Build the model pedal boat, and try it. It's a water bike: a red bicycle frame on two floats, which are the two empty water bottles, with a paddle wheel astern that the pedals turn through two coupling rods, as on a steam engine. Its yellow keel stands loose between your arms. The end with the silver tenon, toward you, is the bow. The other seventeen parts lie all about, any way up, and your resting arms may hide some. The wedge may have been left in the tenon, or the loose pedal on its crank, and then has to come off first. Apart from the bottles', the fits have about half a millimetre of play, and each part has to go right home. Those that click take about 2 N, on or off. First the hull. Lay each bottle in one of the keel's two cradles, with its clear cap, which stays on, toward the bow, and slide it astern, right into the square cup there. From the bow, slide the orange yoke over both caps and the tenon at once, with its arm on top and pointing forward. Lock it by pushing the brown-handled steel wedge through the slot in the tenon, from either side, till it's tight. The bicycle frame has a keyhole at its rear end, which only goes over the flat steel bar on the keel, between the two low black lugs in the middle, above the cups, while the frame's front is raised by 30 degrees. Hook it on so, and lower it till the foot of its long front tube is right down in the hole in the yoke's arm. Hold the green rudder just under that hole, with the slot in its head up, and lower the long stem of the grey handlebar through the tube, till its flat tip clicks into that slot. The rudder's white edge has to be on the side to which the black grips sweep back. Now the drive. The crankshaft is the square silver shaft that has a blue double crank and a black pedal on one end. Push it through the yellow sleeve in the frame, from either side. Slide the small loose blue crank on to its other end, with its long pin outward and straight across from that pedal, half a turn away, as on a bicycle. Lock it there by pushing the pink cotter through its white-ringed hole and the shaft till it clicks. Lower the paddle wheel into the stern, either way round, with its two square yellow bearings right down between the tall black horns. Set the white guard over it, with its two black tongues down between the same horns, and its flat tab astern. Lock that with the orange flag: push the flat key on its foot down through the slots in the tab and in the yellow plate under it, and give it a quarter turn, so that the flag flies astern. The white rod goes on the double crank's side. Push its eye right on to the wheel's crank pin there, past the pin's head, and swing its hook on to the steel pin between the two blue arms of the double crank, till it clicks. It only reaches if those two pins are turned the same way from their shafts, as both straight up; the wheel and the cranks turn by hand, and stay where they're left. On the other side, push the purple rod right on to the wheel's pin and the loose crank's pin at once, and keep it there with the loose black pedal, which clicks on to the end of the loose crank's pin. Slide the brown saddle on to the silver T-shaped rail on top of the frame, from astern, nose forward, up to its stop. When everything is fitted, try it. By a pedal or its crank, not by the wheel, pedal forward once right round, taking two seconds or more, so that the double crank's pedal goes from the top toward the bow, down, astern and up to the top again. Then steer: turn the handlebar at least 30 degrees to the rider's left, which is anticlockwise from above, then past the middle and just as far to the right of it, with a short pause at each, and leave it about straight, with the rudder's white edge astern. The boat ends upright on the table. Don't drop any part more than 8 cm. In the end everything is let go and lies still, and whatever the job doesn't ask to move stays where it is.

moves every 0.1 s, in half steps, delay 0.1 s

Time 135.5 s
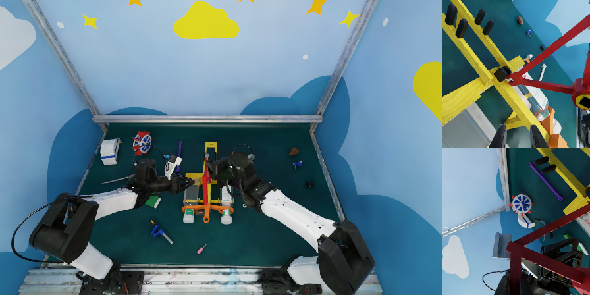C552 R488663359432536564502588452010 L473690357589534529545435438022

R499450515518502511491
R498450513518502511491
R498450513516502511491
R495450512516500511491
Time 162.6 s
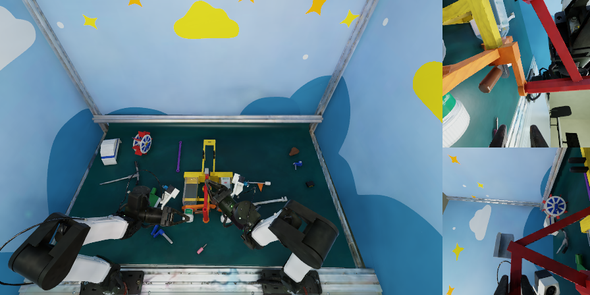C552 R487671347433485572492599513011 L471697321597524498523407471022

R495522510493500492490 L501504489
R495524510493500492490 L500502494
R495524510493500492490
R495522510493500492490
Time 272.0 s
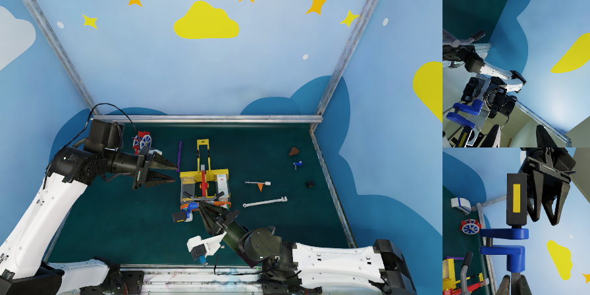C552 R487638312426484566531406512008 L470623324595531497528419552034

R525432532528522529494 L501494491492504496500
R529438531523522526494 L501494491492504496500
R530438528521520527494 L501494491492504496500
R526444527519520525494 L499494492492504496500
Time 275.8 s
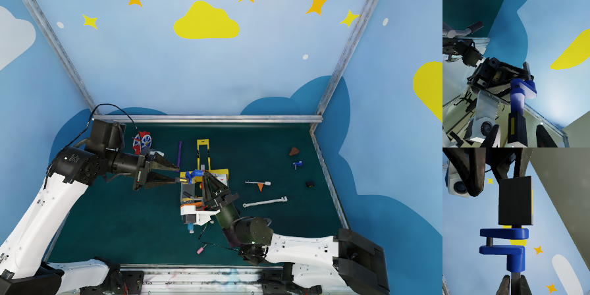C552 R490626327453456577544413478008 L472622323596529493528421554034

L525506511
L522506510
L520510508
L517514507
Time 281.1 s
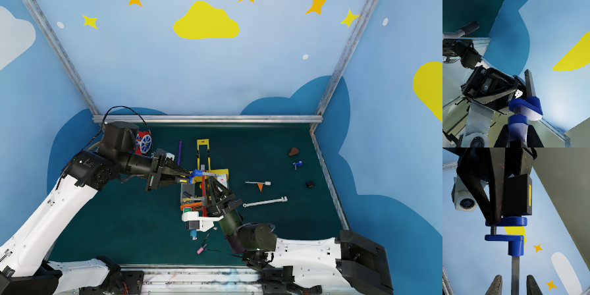C552 R493627324454457577545413478022 L479625323595529493529421554016

hold
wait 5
R503508491 L499504509514502498490
R511512482 L495510518528506497490
R511512484 L494518527542508495490
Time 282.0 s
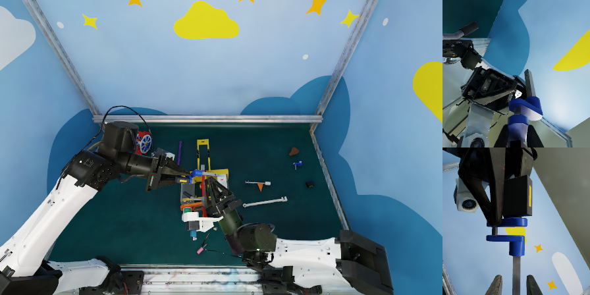C552 R492628323453457577545413479022 L479625323595529493529419551016

R512506492 L492526532549510495490
R510498499 L492530532553510495490
R508498499 L491530530555512495490
R506500498 L491530530557512494490
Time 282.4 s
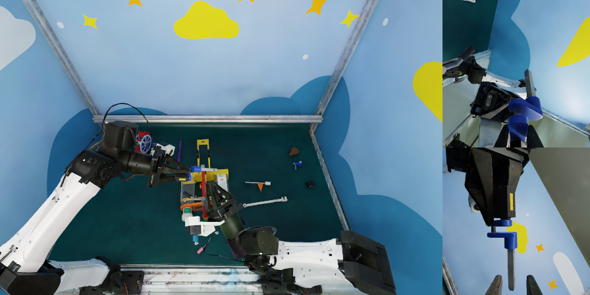C552 R493629322452458577545413480022 L477628328596528496528409530016

R506500498 L491528530557512494490
R501500497502500499500 L490528528558512496490
R497500499 L490528528558512496490
R494508502501492497500 L488528527558512498490
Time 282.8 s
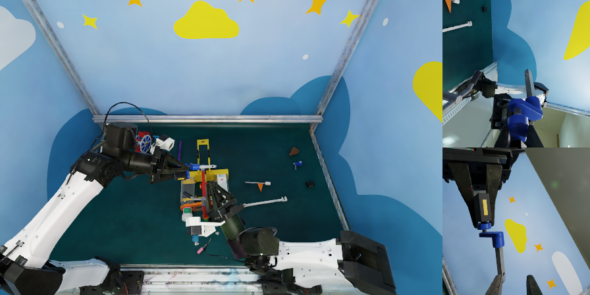C552 R494629322453457577544413479022 L476632333596527499527404504016

R493514504501486496500 L488530527558512498490
R487522532502486487500 L487528525558512498490
R479528557501488477500 L487528523558512498490
R474526550499488477500 L490522516544510498490
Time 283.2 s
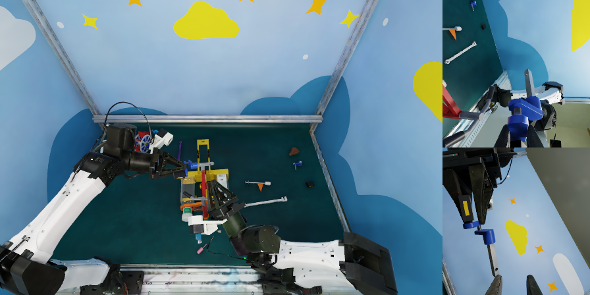C552 R495631325451458576543412478022 L474635337597526501526406476016

R469506527501478472500 L489522516544510498490
R469478508507470468500 L487524517548510499490
R499486511498468475500 L485528520550510498490
R526508515487468481500 L485530520548510499490
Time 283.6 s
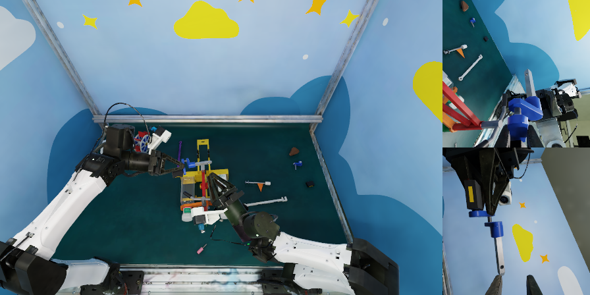C552 R494632331442464573531407479022 L472638341597525504524414455016

R523540512480470483500 L490524514542508499490
R518572511470472485500 L489522512540508500490
R518596509463476485500 L489520510538508500490
R527602512460480488500 L487520513538508500490
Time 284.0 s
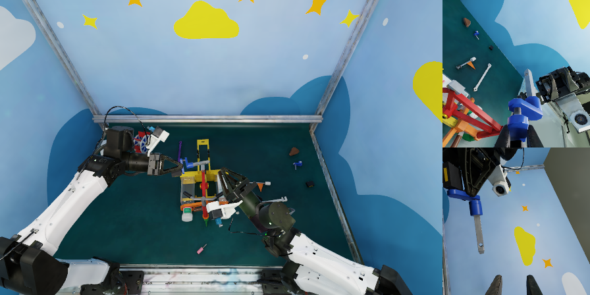C552 R502634334434470569528405486022 L470641343597524505522425438016

R535596510460484492500 L487524513540508502490
R535592503458484495500 L487528513540508502490
R527586500459484497500 L487528511538506500490
R525590498458488499500 L485528511540506502490
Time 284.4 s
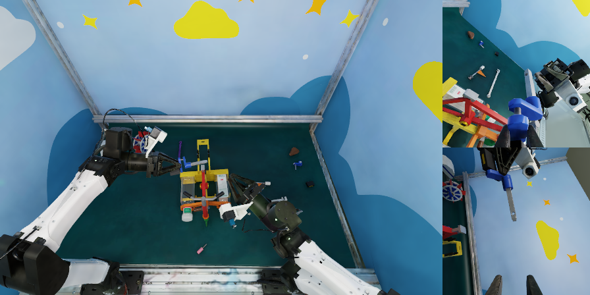C552 R509647336431484570524403502022 L468644346597524507521439424016

R523596499455490498500 L483528514543508503490
R518582498461492498500 L487522511539508502490
R511584503467496494500 L487526511540508502490
R502588506468498492500 L484532509545508502490
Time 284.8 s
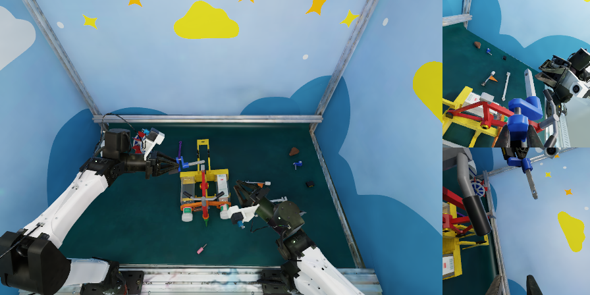C552 R514658337429497571523404519022 L465647349597523510519455413016

R474586504477498482500 L482534510547508503490
R449578504488498475500 L481534513547508503490
R444556503496496474500 L486528509541506503490
R444538503503498478500 L485530507539506504490
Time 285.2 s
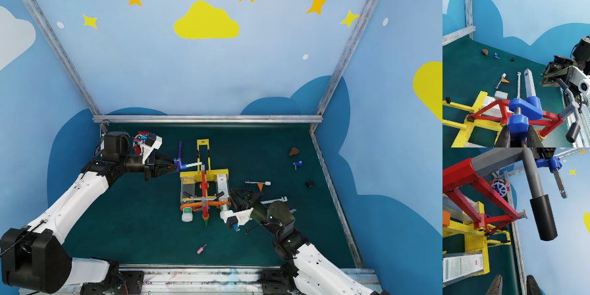C552 R508672336426512566512406531022 L463651351597522512518475405016

R444520503510500484500 L485530507541508503490
R446502501511498490500 L485528507537506503490
R442498504509498495500 L484534507539506504490
R439492507506500500500 L481540506544508505490
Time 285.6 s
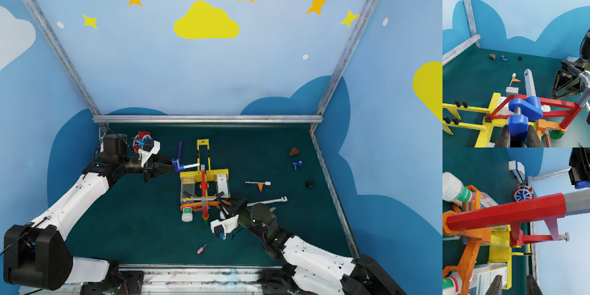C552 R499683333425525562497406534022 L460654353597522514516495401016

R450486508505500503500 L479544507551508507490
R472478511506502504500 L477550507552508506490
R491466518507504508500 L478552503553508508490
R492466515505502509500 L478554503555508507490
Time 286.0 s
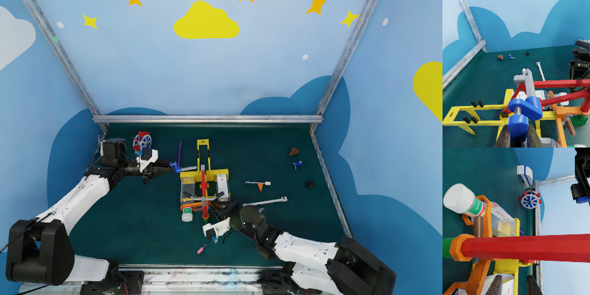C552 R493686331425528560493406535022 L457660355596521517513519403016

R492470513504502507500 L477560501556508509490
R492470513504502507500 L477566499556508509490
R489470512504502507500 L479576494556508509490
R493476511504502505500 L482580491551506509490
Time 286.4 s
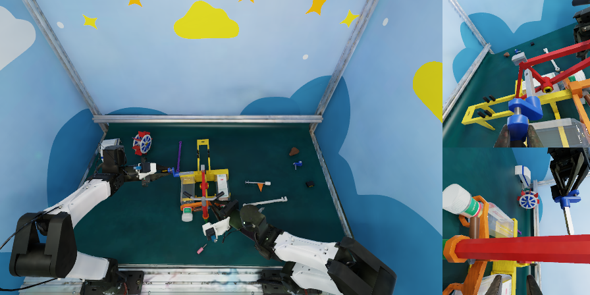C552 R493685332424526560494406534022 L453670357596521520509544411016

R496488508 L487572487544506507490
R501500504 L492560490540504508490
L496546493538500507490
L496542495533498506490
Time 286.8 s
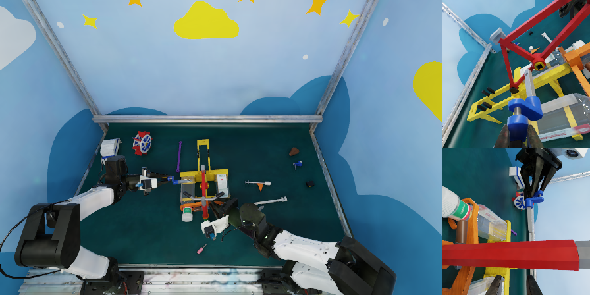C552 R492682333424524561496405532022 L451681355595521523505563422016

L497532497523498505490
L506520500512498505490
L512512498
L515514495496498501490
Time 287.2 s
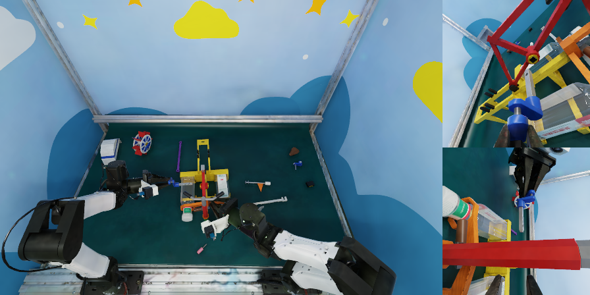C552 R492682333424524561496405532022 L451684355595519525503573432016

L518518492492498501490
L518520492487498500490
L518522492485496501490
L515520493485496499490
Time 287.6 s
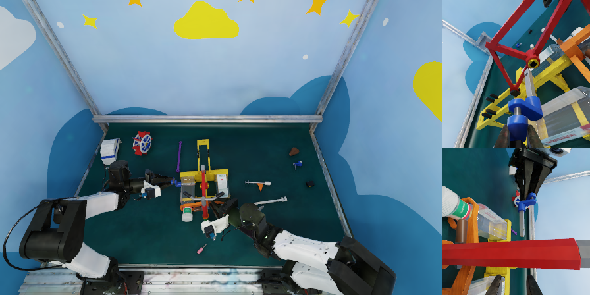C552 R492682333424524561496405532022 L454684355596518523502575434016

L508520493485496501490
L503520495485494501490
L501518496485494501490
L501518496485494501490
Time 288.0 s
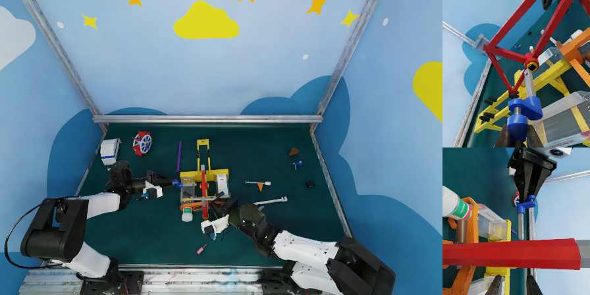C552 R492682333424524561496405532022 L456684354596518523502574433016

L501518496486494502490
L501520496488494502490
L501516496488496502490
L499512496492498501490
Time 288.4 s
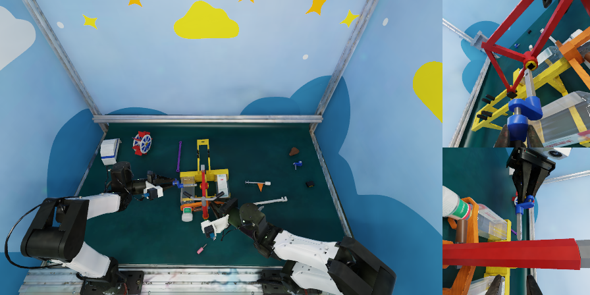C552 R492682333424524561496405532022 L456685354595519523503572431016

L500504500
hold
hold
hold
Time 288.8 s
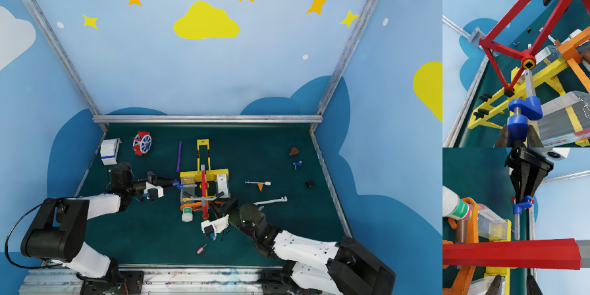C552 R492682333424524561496405532022 L456686354595519524503571429016

hold
hold
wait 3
R491498505499498504500
R480496511502498506500
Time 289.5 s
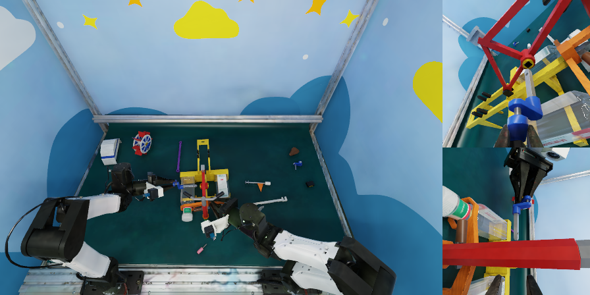C552 R492682333424524561496406533022 L456686354595520524503570429016

R475498514502498506500
R474490517504498505500
R478478516504500507500
R482478514504500507500
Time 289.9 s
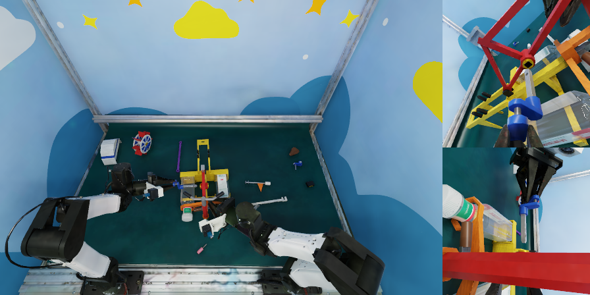C552 R489686335425526560495406534022 L456686354595520524503570429016

R483486512504500505500
R483492512
R483494512
R483494512
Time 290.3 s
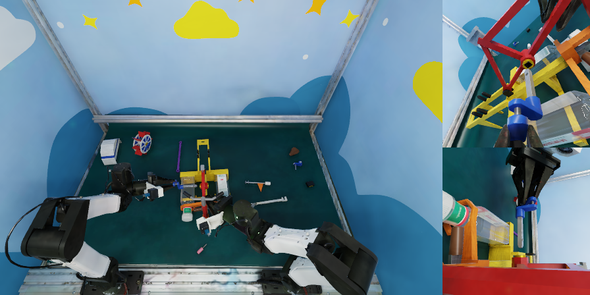C552 R487685337425525561496406534022 L456686354595520524503570429016

R486492509
R491492505
R494490502
R494490502
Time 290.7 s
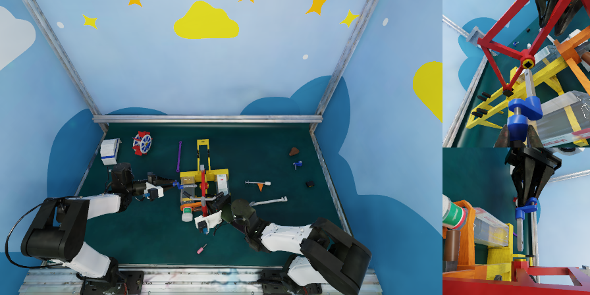C552 R486686338424524561496406533022 L456686354595520524503570429016

R494490502
R494490502
R494492500
R496494499
hold
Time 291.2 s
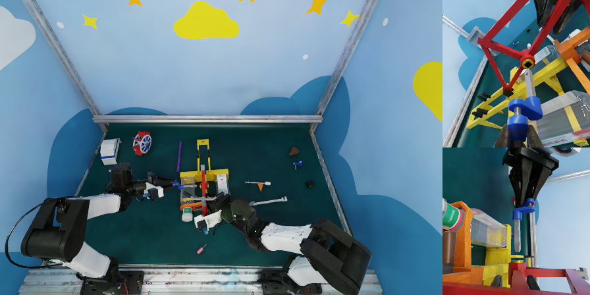C552 R486685338424523561497405533022 L456686354595520524503570429016

hold
hold
R500500500499500498478
R500500500499498498478
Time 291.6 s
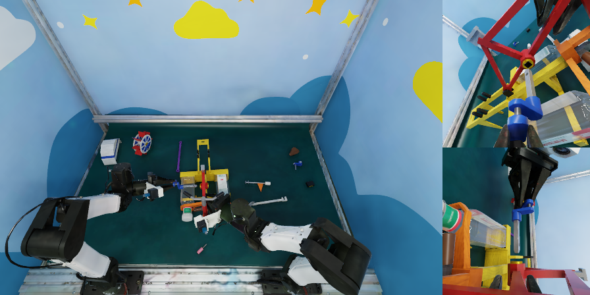C552 R485684338424523561497405532016 L456686354595520524503570429016

R500502500499498498491
R499502498499498498491
R500502500499498498491
hold
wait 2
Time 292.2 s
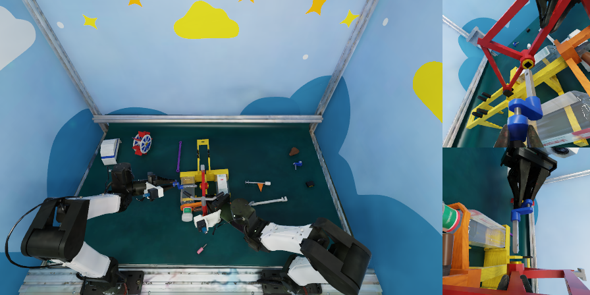C552 R485684338424523561497405532010 L456686354595520524503570429016

hold
hold
hold
hold
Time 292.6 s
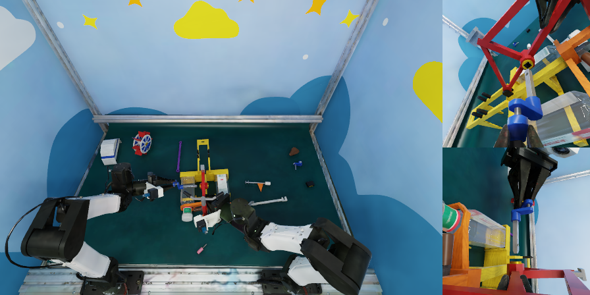C552 R485684338424523561497405532010 L456686354595520524503570429016

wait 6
L504500501500498500490
L509498503501496502490
L513500500
L513502500499494503490
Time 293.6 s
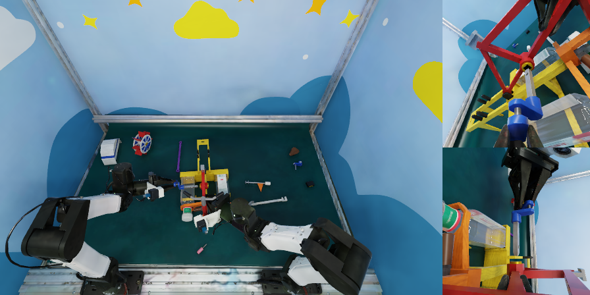C552 R485684338424523561497405532010 L457686353596519522502571429016

L505502503499492503490
L499504504497490503490
L495504504497490503490
L495504504499490503490
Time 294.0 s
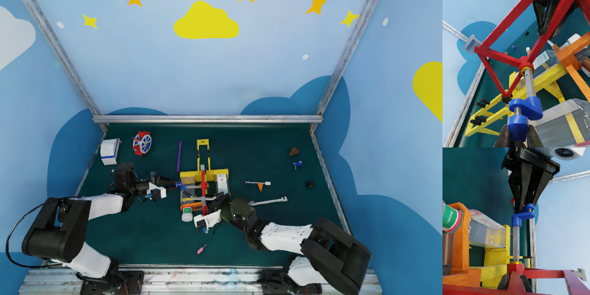C552 R485684338424523561497405532010 L459686353596519522502571429016

L495504504498492501490
L494502502498492501490
L496502499498494501490
hold
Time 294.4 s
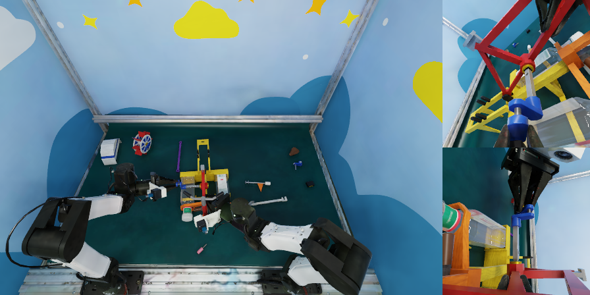C552 R485684338424523561497405532010 L458686353595520524503570429016

hold
hold
hold
hold
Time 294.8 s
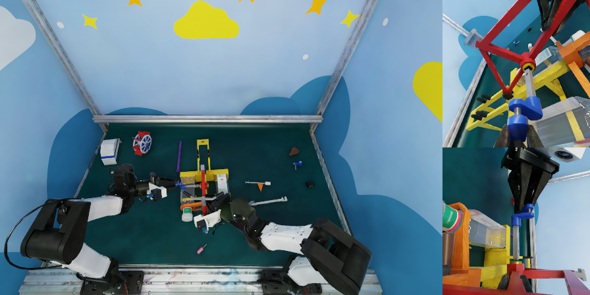C552 R485684338424523561497405532010 L458686353595520526504570429016

hold
L503500501
L505500503
L509500501
L511500501
L513500500
L511502501
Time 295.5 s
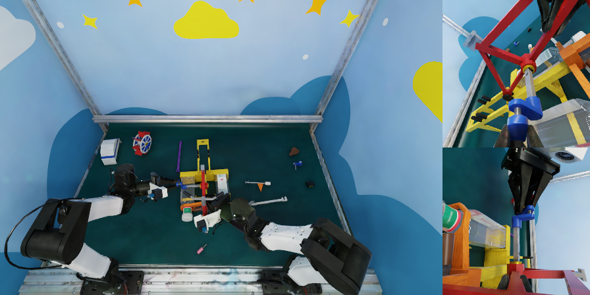C552 R485684338424523561497405532010 L459686353595520526504570429016

L509502501
L506500500
L504500501
L504500501
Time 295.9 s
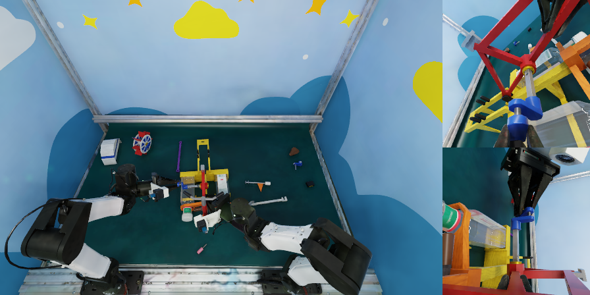C552 R485684338424523561497405532010 L460686353594520526504570429016

L504500501
hold
hold
hold
hold
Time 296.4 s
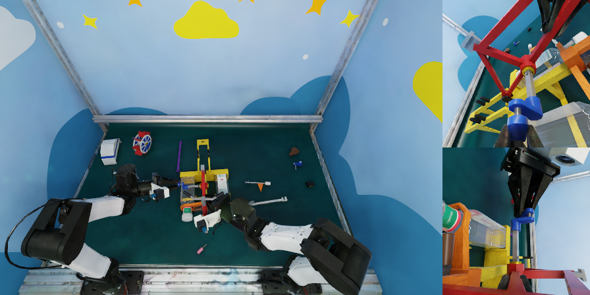C552 R485684338424523561497405532010 L460686353594521526504570429016

L510498505500498500490
L520498508500496500490
L528496510
L529498512
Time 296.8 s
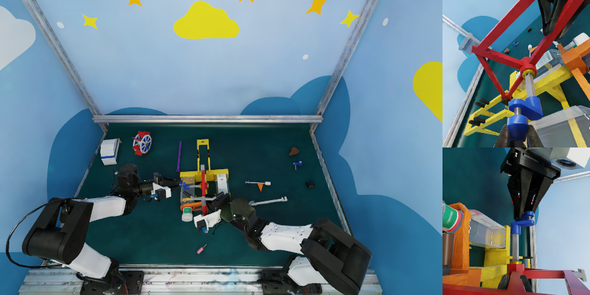C552 R485684338424523561497405532010 L462686353594520526504570429016

L529498512
L528498510
L520498510
L518498509
